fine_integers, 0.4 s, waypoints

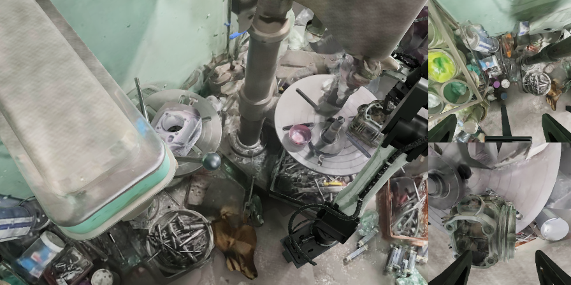R 188 -646 91, 8 18 -98, 31 -94 -15, 72. L 272 356 284, 46 0 -89, 1 -100 1, 94. Camera -11 18 947, 36 -20 -91, -49 -87 0
18839,-64645,9123,-29338,-4567,-1607,7249,27240,35606,28444,30507,197,7397,9396

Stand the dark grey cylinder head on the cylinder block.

19038,-63851,6385,-29367,-4523,-1608,7256,27231,35591,28454,30501,184,7400,9400
